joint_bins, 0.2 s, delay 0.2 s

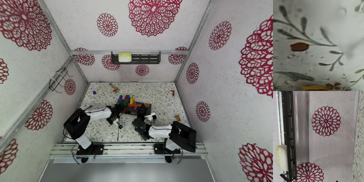R joints 64 82 27 50 77 94, 270 -118 215, 98 -22 0, 0 -1 -100, 33. L joints -40 98 55 -43 -15 96, 244 156 16, 19 18 -97, -69 73 1, 52. Camera -118 -61 887, 64 -1 -77, -1 -100 0

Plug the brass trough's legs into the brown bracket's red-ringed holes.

128 128 128 128 128 128 97 128 127 127 129 127 128 0
